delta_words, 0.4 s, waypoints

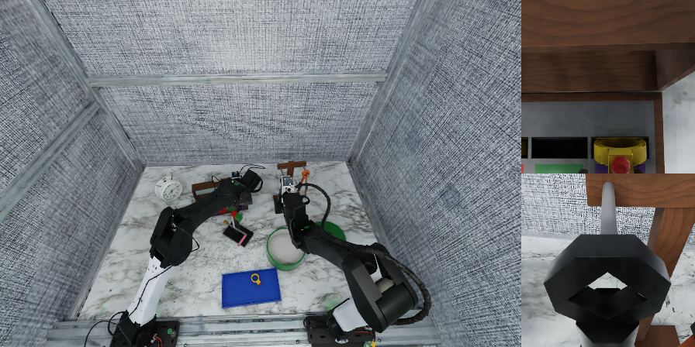R 82 674 490, -12 31 94, 99 -2 14, 20. L -107 788 527, -15 86 49, 97 4 22, 26. Camera 846, -1 76 66, 100 1 0

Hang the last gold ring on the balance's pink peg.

R left 1 up 8 away 4 tipaway 1 cw 1 tipleft 1 close 20 L right 6 up 100 near 55 tipnear 4 cw 19 tipleft 1 open 1
